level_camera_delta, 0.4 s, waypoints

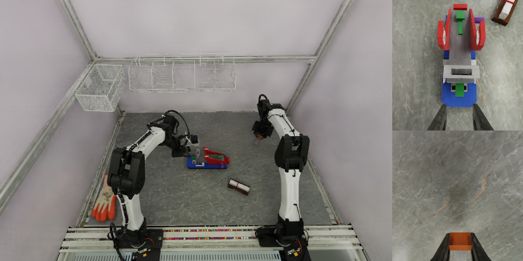R 359 823 618, 7 99 10, 86 -1 -50, 25. L -45 771 476, 61 79 0, 1 -1 -100, 31. Camera 881, -1 78 63, 100 1 0

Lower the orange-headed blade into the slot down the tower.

R388433365503509500475 L500500500500500500502
